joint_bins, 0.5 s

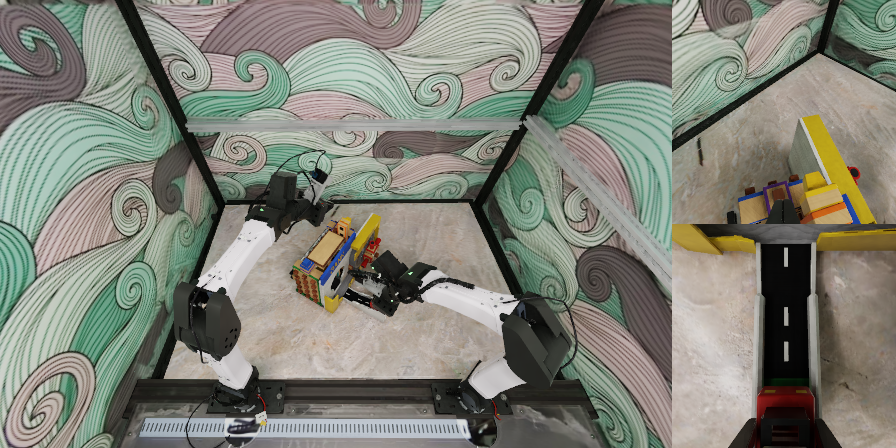R joints 41 90 59 -41 -4 -16, 243 -72 74, 18 25 -95, 85 -52 2, 31. L joints -17 97 91 -24 30 11, 447 78 299, 57 -69 -44, -74 -66 9, 0. Camera -116 52 876, 65 1 -76, 0 -100 -1

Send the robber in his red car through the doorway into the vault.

128 128 128 128 129 128 133 128 128 128 128 128 128 0
